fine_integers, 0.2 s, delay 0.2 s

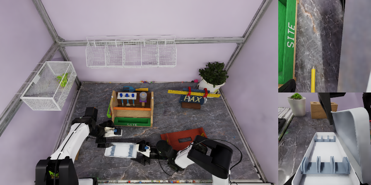R 183 102 59, 14 96 -25, 99 -12 7, 67. L 257 223 98, 12 -52 -85, -98 5 -17, 88. Camera -60 60 872, 64 1 -77, 0 -100 -2
18304,10234,5870,-14767,-13721,-12134,6710,25723,22298,9800,18671,-20668,7057,8850

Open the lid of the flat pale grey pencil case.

18161,10244,5864,-14708,-13749,-12065,4972,27276,22180,9951,18313,-20865,5931,8940
